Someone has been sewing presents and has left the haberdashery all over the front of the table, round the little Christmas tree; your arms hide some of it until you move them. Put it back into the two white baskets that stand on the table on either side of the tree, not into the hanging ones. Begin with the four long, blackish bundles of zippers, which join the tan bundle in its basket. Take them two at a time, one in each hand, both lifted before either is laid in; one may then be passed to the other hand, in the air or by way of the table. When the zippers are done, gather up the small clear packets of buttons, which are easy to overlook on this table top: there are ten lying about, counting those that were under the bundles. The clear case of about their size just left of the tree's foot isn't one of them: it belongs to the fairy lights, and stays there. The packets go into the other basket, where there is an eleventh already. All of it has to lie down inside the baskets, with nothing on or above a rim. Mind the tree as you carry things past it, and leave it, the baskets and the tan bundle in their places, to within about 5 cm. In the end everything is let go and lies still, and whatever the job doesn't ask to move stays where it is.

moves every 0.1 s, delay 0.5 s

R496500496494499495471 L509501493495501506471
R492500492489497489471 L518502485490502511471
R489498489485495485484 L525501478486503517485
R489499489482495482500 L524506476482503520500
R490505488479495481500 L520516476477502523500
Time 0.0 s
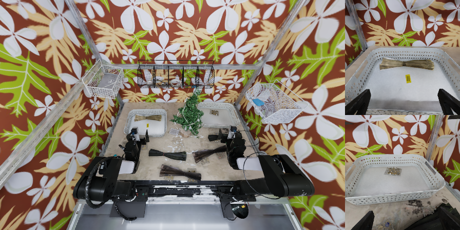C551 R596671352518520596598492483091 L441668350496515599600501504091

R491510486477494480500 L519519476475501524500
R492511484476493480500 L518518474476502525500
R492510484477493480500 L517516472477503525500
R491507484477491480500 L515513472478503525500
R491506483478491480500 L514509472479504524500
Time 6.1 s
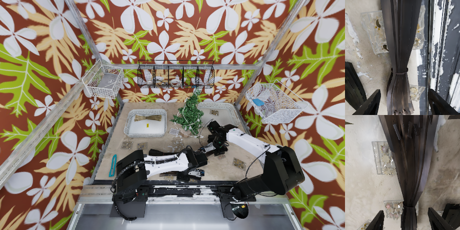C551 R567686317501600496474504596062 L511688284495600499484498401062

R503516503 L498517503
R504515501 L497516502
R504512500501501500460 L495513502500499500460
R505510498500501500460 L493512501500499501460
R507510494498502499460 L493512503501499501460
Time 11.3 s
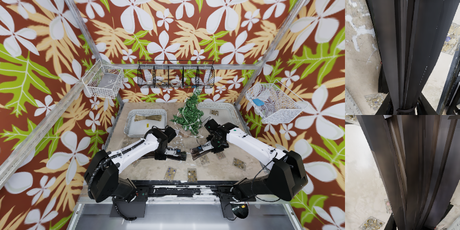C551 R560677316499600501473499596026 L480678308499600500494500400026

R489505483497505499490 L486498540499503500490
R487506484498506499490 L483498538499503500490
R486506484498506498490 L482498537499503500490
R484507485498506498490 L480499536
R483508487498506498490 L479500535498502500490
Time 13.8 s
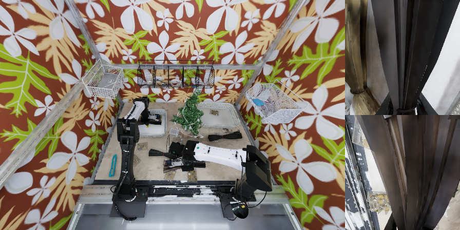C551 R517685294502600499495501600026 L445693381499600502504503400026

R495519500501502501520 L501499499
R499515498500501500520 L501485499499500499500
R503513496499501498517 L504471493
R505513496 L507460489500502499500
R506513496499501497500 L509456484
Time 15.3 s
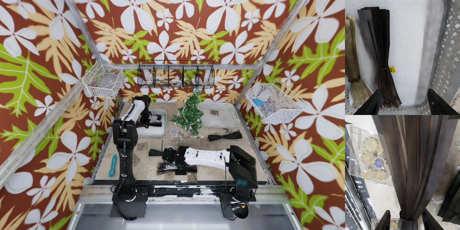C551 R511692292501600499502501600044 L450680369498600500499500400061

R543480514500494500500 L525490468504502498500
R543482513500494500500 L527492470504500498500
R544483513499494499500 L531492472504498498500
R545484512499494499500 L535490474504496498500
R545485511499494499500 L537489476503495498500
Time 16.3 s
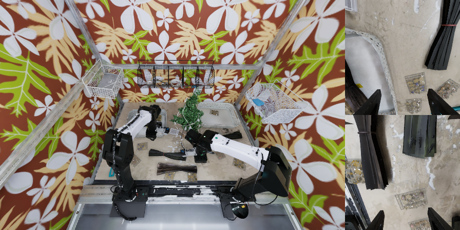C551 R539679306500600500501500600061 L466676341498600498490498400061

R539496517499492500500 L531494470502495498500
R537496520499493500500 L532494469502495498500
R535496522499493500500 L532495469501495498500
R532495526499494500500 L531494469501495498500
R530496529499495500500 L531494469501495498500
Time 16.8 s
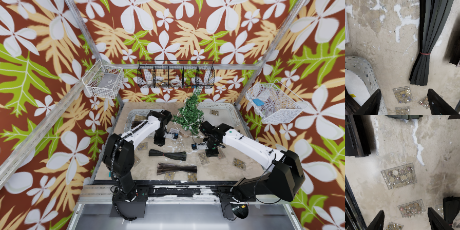C551 R555675314500600500500500600061 L479675330497600498493498400061

R529496530499495500500 L530494467501494498500
R529496530499496501500 L529494466501494498500
R529495529499497501500 L528493466501494498500
R530495528 L528493466501495498500
R520495517499497501500 L519493477501495498500
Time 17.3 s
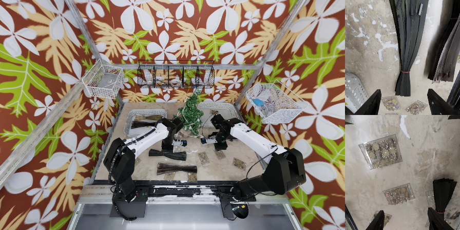C551 R570675324501600499499501600061 L491675317497600499494499400061

R518495514498497501500 L518493479501495498500
R516495512498497501500 L518493481501495498500
R518495515 L519493481501496498500
R515497509 L516493485501497498500
R512497505 L515493489501497498500
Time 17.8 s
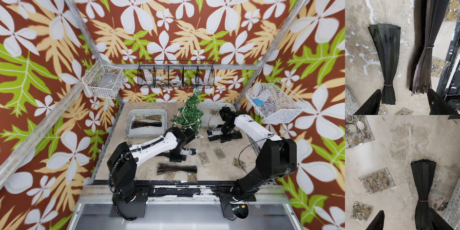C551 R582675337500600500499500600062 L503675304497600499495499400061

R509496504497499501500 L513493490501497498500
R510496505 L514494490
R510496505 L513495490
R509497502 L512495492
R509497502 L511496492
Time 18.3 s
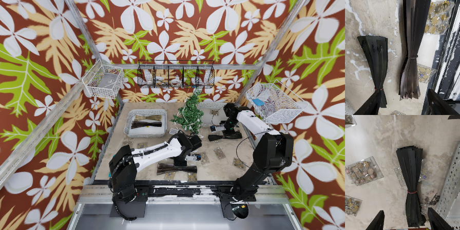C551 R588674344500600501499499600062 L507674297497600500498500400061

R508497502 L511497491
R508497502 L511498492
R506498500 L509498494
R504498498 L507498497
R503498497 L506497498
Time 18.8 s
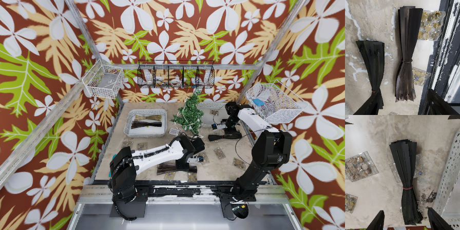C551 R591674347501600500499500600062 L510673294499600501499501400061

R503498497 L505497498
R503498497 L506497498
R503498497 L506497498
R502498498 L505498498
R501499498 L502499499
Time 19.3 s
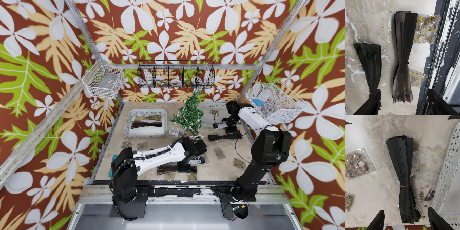C551 R592674348501600500499500600062 L512673292499600501500501400061

hold
hold
hold
hold
hold
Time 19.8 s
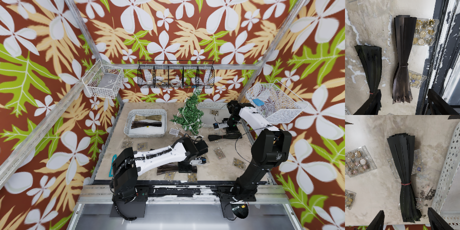C551 R594673348500600499498501600062 L513672291499600501500501400061

hold
L495510501
L490521502
L484532502
L482534503
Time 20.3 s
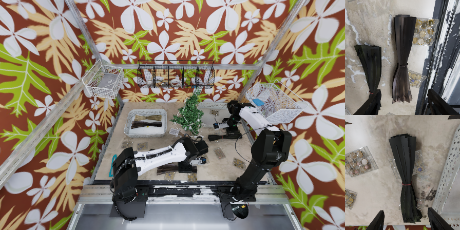C551 R593673348500600498498502600062 L513672291499600501500501400061

L486531507501501497500
L489527509502501495500
L493527508502501494500
L495528506503501494500
L499526505503502494500
L502524505502502494500
L503519506502501495500
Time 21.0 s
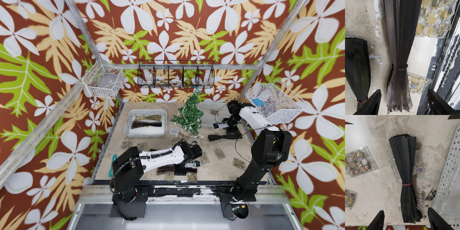C551 R593673348499600498498502600062 L506686291493600498500498400061

L501517505501501497500
L499517503
L497517501
L496514501500500500460
L494511500500500500460
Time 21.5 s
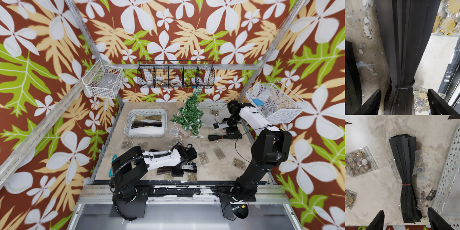C551 R593673348499600498498502600062 L504696291497600500500500400061

L493511501500500501460
L493511503501500501472
L493511503502500501472
L493511503502500501472
L493497503
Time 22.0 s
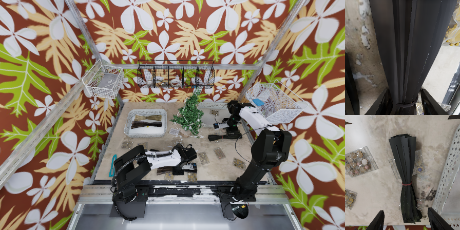C551 R593673348499600498498502600062 L506699291499600499499499400036

L493484504
L487465513
L483447521
L480438528
L476441528
L478463515500503502490
L481482503499504503490
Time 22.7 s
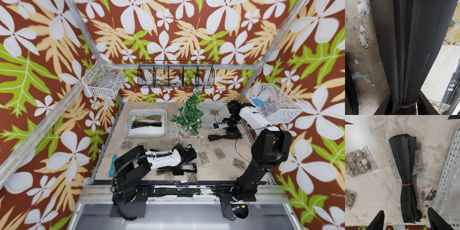C551 R593673348499600498498502600062 L505698291498600498499498400029

L487493496499504503490
L491495497500503501490
L494495499
L495495500
L496495500
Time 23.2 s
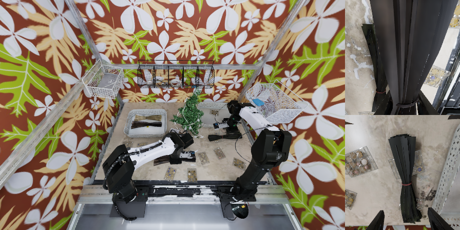C551 R593673348499600498498502600062 L501680302501600501502501400029

L497497499
L497501499
L497503499
L498503499
hold
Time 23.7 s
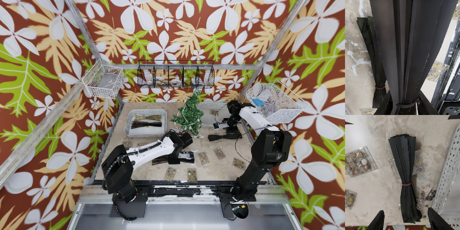C551 R593673348499600498498502600062 L499679301499600500499500400029

hold
hold
hold
L492500511
L483499521500498500490
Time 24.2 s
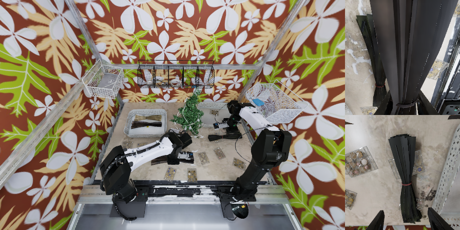C551 R593673348499600498498502600062 L498678301499600500499500400029

L476499529
L473498531
L474498530
L474498529500502500490
L474497530
L475497531
L476497533500503499490
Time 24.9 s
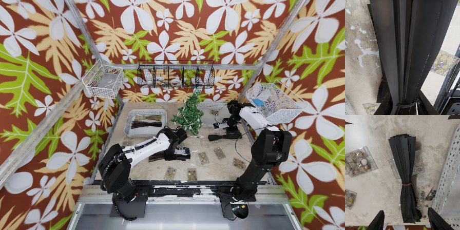C551 R593673348499600498498502600062 L493679308499600500503500400029

L477498534
L477500534499503500490
L477501533498503500490
L477500533498502500490
L476500533
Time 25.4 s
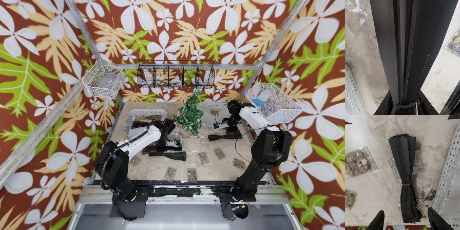C551 R593673348499600498498502600062 L480678320499600500506501400029

L476500533
L476501533498502500490
L477501533
L477502532498501500490
L477502532
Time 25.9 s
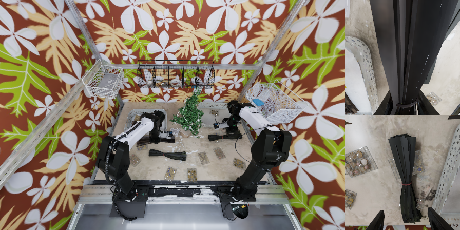C551 R593673348499600498498502600062 L469677334499600501507501400029

L476503532498501500490
L476506532
L476510531497501500490
L480520527497503500490
L484530524497504500490
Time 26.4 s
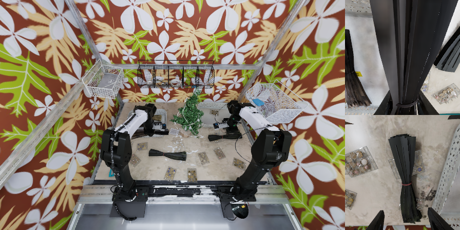C551 R593673348499600498498502600062 L458676347499600502509502400029

L491539517497505499490
L496543517499506499490
L499544515500505499490
L500546510500504499490
L500543506
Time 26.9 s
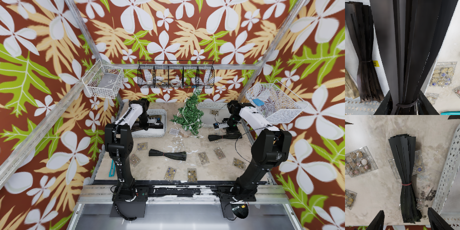C551 R593673348499600498498502600062 L448679360499600501510501400029

L500538504
L500526505500500499517
L501518504500500499517
L500513503499500499515
L500513500
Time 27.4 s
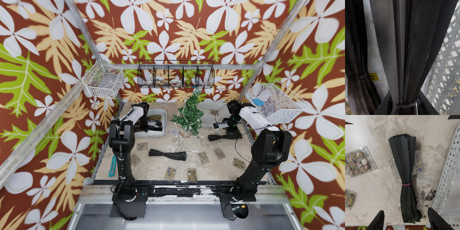C551 R593673348499600498498502600062 L446693364499600500505500400029

L500513499
L500513498
L500498498
L501481499
L505459497498501499518
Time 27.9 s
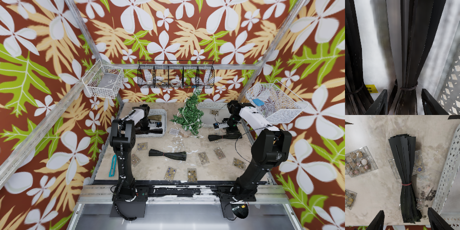C551 R593673348499600498498502600062 L446697365499600502504502400044

L509440497499502499518
L518435485500503499509
L525434473499505499500
L530447461499506499500
L532460458500505499500
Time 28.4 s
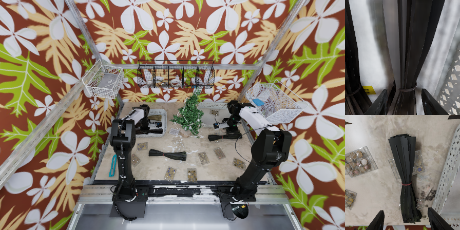C551 R593673348499600498498502600062 L446697365499600500504500400048

L529476457500503499500
L527487457499502499500
L529490462
L532490467503500499500
L536487472504499498500
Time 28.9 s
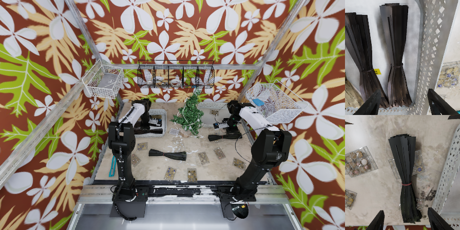C551 R593673348499600498498502600062 L452679360499600500498500400062

L537485474505498498500
L537485475505497498500
L536486473504496498500
L535485472503497498500
L534485472503497498500
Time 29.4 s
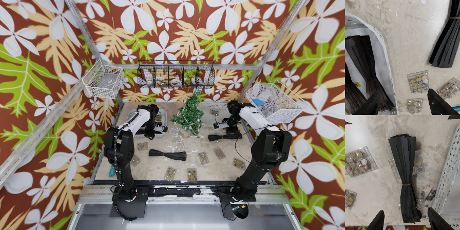C551 R593673348499600498498502600062 L463678343497600495493495400062

L533486470503497498500
L531487468502497498500
L520488477502497498500
L518489480502497498500
L517489480502498498500
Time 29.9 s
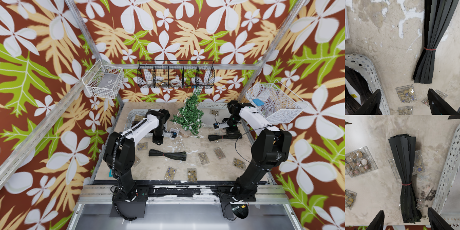C551 R593673348499600498498502600062 L477676333497600498491497400062

L518490479
L515489482
L512490486502498498500
L510490488502498498500
L511490489
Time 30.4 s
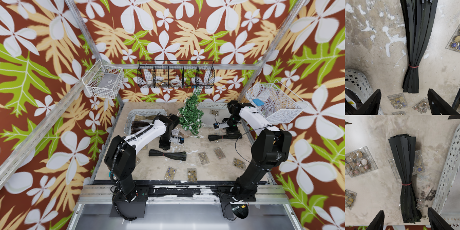C551 R593673348499600498498502600062 L487675323497600498490498401062

L511490489
L509491490
L509491491502499498500
L509491491
L509491492
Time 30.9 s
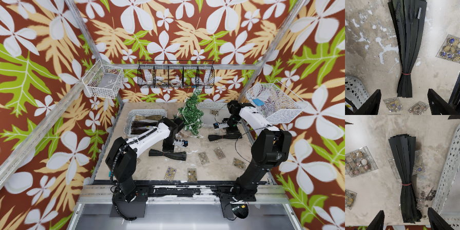C551 R593673348499600498498502600062 L492675318497600499490498401062

L506491494
L504491496
L503491497
L503491497
L503491498
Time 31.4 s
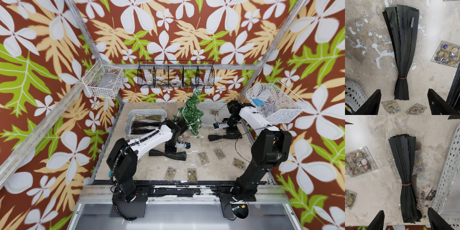C551 R593673348499600498498502600062 L495675315497600499489498401062

L502491498
L502492499
L501494499
L501497500
L500499500
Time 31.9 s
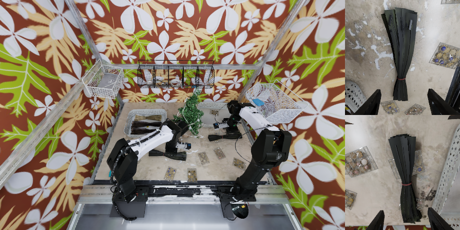C551 R593673348499600498498502600062 L496675315497600499490498401062

hold
hold
hold
R504511502500499500500 L496507502
R508521504500498500500 L492515503500501500500
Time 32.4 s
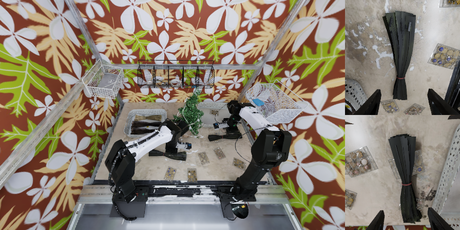C551 R593673348499600498498502600062 L497673314499600500490500400062

R513531506500496500500 L487523504
R515535509501495500500 L484529504
R514536511502494500500 L483531507500502499500
R513535513503493500500 L485531508501502498500
R510534513503493500500 L487531508502503498500
R508535512503494500500 L488532507502503498500
R505531509503495500500 L491532507502503498500
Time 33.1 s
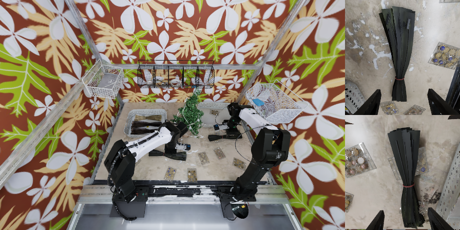C551 R596679347499600496497503600062 L494676313498600499490499401062

R503528507502497500500 L492533507502502498500
R501520507503498499500 L495532506
R501515507 L497532504
R501512505 L497529503
R501512504 L497527502
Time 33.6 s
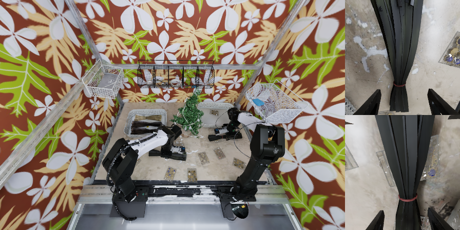C551 R600693349499600496492504600062 L488688315497600499489498401062

R500514502 L496525500
R500517501 L495525499
R500517501500498500460 L494521498498501502460
R500516501499498500460 L493518498497501502460
R500516497497499500460 L493515498497501502460
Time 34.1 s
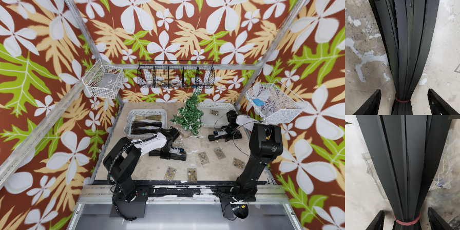C551 R601699350499600498491502600062 L488695316500600502488502401062

R500500500500500500500 L500500500500500500500
R500500500500500500504 L500500500500500500504
hold
hold
hold
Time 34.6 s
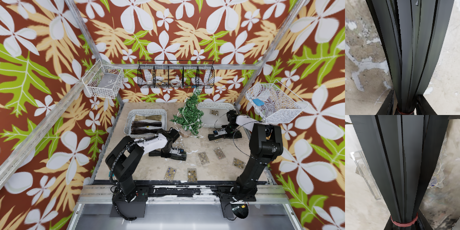C551 R601699352500600502491498600026 L488698317501600502488502401024

hold
R500506501500500500534 L499506501500500500537
R500512501500500500534 L499511500500500500537
R500512499499500500460 L500511500500500500460
R500513493497500500460 L499511499499500501460
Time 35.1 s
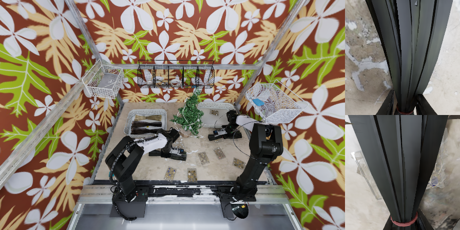C551 R601699352499600502491498600028 L488698317501600502488502401025

R500512497498500500463 L497511497499500501464
R499512498499500500475 L497511497499500501478
R499512498499500500475 L496511497498500502478
R499512498499500500475 L496511496498500502478
R499500496497499500490 L491500495497500503490
